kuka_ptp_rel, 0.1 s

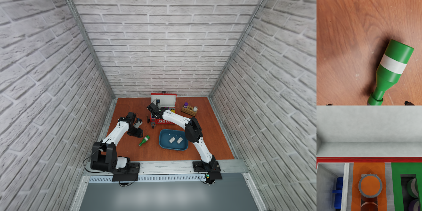R joints 49 132 117 -42 35 42, 443 59 126, 71 -4 -71, -5 -100 0, 23. L joints -9 78 52 -59 14 10, 224 224 91, 4 -25 -97, -33 -91 23, 62. Camera -124 69 906, 63 -1 -77, -2 -100 0

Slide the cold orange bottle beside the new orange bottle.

R: PTP_REL {A1 -0.05, A2 0.00, A3 -0.03, A4 0.09, A5 -0.04, A6 -0.08}
R: GRIP(0.0)
L: GRIP(61.8)
